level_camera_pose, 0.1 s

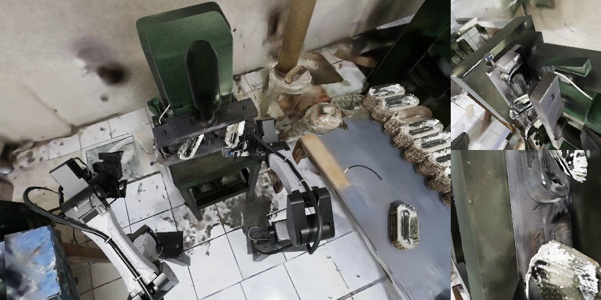R 26 850 465, -60 68 42, -13 -61 78, 2. L -331 698 311, 7 65 75, 5 -76 65, 92. Camera 984, -2 88 47, 100 2 0
R506713366440568542487439578002 L417674328507565575505424565092

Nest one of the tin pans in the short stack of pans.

R507711367440567544486437577000
